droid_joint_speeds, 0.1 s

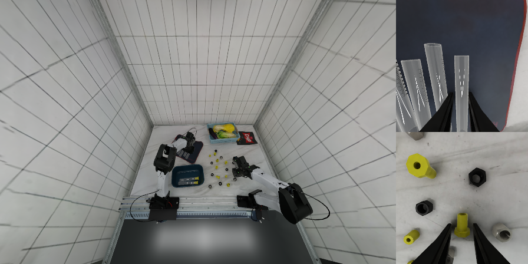R joints 26 67 26 -29 4 8, 212 -235 14, 33 6 -94, 20 -98 0, 37. L joints -21 118 81 -38 1 4, 407 144 18, 23 -11 -97, -42 -91 0, 24. Camera -126 69 923, 64 0 -76, -1 -100 0

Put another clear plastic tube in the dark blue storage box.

[-0.01, 0.03, 0.02, 0.01, -0.03, 0.06, 0.96, 0.01, -0.01, -0.04, 0.05, -0.01, -0.02, 0.96]
